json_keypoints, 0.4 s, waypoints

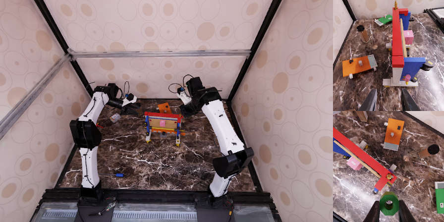R 363 -155 299, 40 25 -88, 53 -85 0, 25. L 435 126 226, -2 -86 -50, -100 6 -8, 37. Camera -121 -72 885, 64 2 -77, 2 -100 -1
{"right": {"points": [314.9, -185.4, 404.5, 351.1, -136.1, 298.8, 374.8, -174.4, 298.7]}, "left": {"points": [437.0, 229.8, 286.3, 406.6, 128.0, 223.6, 463.4, 124.4, 227.9]}}

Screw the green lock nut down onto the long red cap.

{"right": {"points": [331.8, -167.8, 392.6, 379.9, -133.7, 287.6, 388.3, -151.8, 287.5]}, "left": {"points": [431.6, 224.8, 278.6, 393.5, 124.1, 218.3, 451.0, 118.8, 218.5]}}
